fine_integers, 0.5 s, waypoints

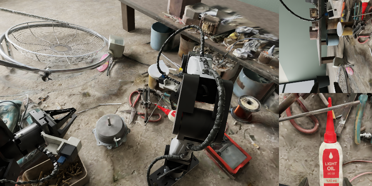R 176 -386 116, 18 7 -98, 25 -97 -2, 44. L 228 -5 293, 26 -95 -17, -6 16 -99, 20. Camera -117 3 702, 55 -38 -74, -57 -82 0
17592,-38648,11645,-30605,-3897,-2879,4354,22835,-482,29348,-3154,22642,-19082,2020

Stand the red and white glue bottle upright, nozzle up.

20829,-38635,5236,-30852,-3654,-3176,4402,22835,-482,29348,-3110,22556,-19158,2152
